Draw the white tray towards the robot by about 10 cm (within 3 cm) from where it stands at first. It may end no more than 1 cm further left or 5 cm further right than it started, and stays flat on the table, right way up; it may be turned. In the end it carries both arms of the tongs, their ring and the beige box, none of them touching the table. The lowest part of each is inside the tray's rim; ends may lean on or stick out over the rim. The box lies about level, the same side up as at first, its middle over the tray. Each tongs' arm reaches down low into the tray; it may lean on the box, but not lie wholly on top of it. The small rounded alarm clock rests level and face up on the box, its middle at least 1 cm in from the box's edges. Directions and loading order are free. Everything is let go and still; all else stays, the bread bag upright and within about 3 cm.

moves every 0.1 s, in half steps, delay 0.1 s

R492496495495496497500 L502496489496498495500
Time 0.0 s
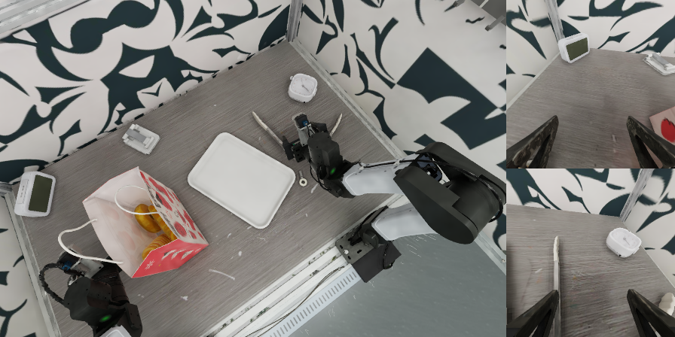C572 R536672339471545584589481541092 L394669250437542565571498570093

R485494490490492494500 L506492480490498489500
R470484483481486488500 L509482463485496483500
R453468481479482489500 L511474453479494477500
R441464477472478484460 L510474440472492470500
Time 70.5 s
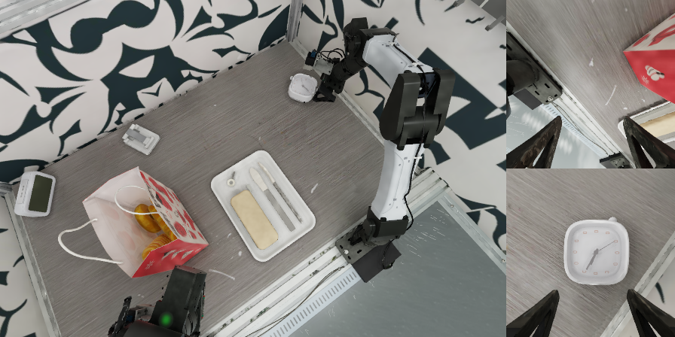C572 R556676380461591514536501593091 L467655216496600499501501600083

R485538509498506499500
R482534510
R484532506
R486524510
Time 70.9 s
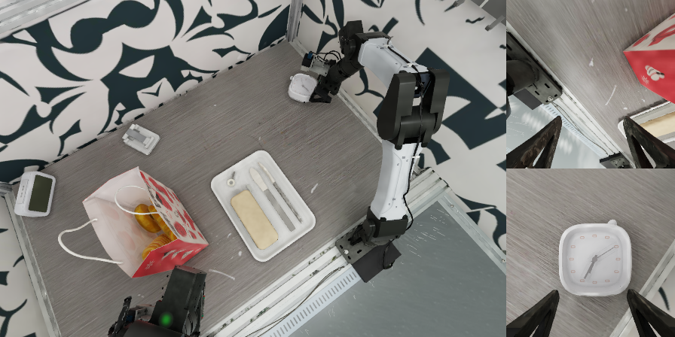C572 R554678381461591514538502593091 L467655216496600499501501600083

R486516515
R484514518
R481516514
R489518510
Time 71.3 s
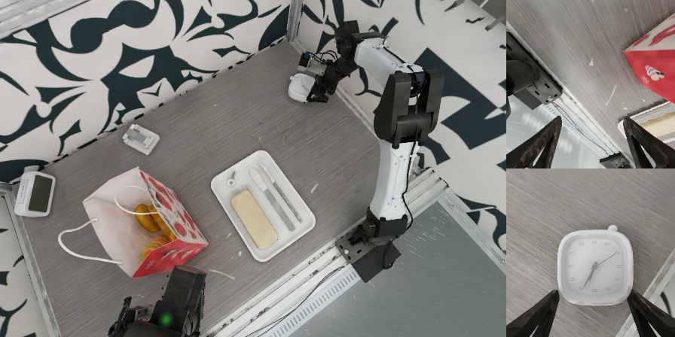C572 R552679382461591515538501593091 L467655216496600499501501600083

R494520506
R498518503
R498518503
R498518503
R498518503
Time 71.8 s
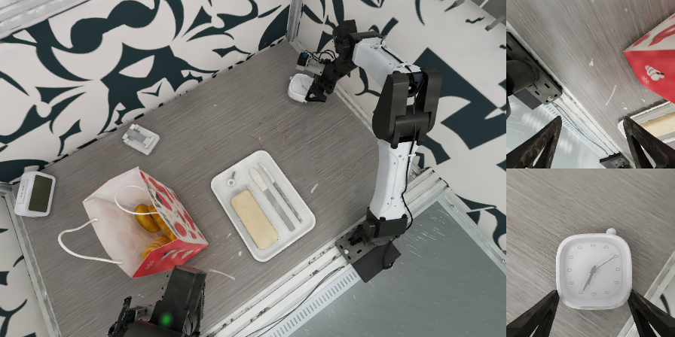C572 R551679383461591515538501592091 L467655216496600499501501600083

R498516503499502497477
R500512504499502497477
R501508503500502500480
R501508503500500500481
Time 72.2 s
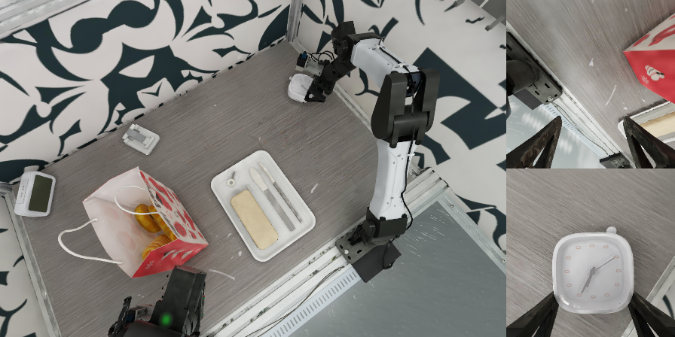C572 R551680383462591515539502592088 L467655216496600499501501600083

R502506501500500500481
R502506501
R502506501
R500506500
R500506500
R500506500
R500506500
R500506500
R501506498
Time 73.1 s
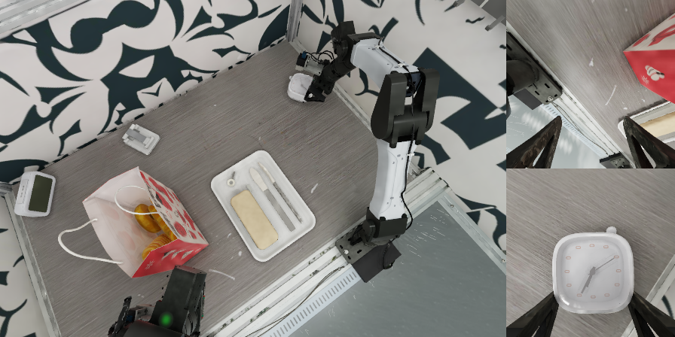C572 R551680383461591515539501592088 L467655216496600499501501600083

R501506498
R501488498
R501468498
R498440484
R492412469
R480410442
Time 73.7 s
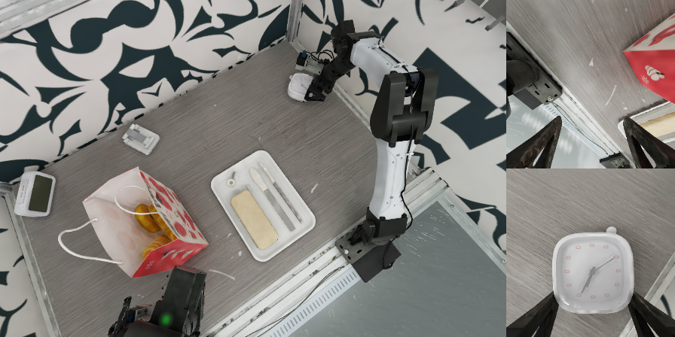C572 R551680384462591515540502592088 L467655216496600499501501600083

R471408420
R466412405
R464416412509500504490
R466424423511502505490
